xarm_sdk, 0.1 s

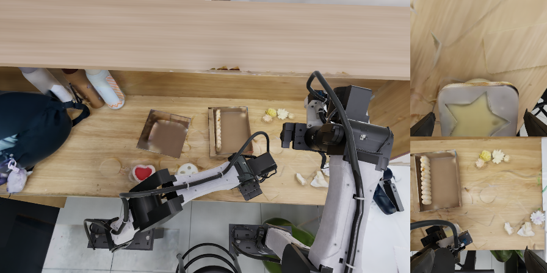R 274 -293 305, 43 -1 -90, -2 -100 0, 92. L 207 -187 43, 12 -25 -96, -90 -44 0, 92. Camera 20 -33 852, 41 1 -91, 3 -100 1
right.set_servo_cartesian([273.6, -292.9, 305.3, -179.8, -25.6, -1.5])
right.set_gripper_position(850)
left.set_servo_cartesian([207.3, -186.9, 42.8, 180.0, -15.8, -63.7])
left.set_gripper_position(850)

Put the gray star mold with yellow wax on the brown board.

left.set_servo_cartesian([207.2, -186.7, 42.7, 179.9, -15.8, -63.6])
left.set_gripper_position(827)
